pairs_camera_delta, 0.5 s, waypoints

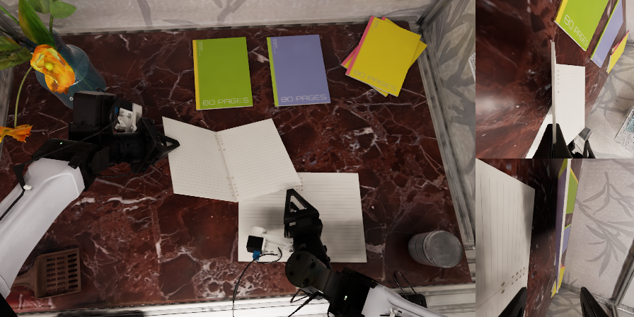R 115 93 677, -21 -77 61, -12 -60 -79, 55. L -139 -31 681, 64 -10 77, 56 -62 -55, 2. Camera 758, 2 -28 -96

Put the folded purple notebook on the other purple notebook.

R: position x=-6 y=-4 z=-5 rotation rx=+0.9 ry=-2.4 rz=-0.1 grip=-1 | L: position x=+5 y=-7 z=+4 rotation rx=+0.8 ry=+0.4 rz=+0.0 grip=-2
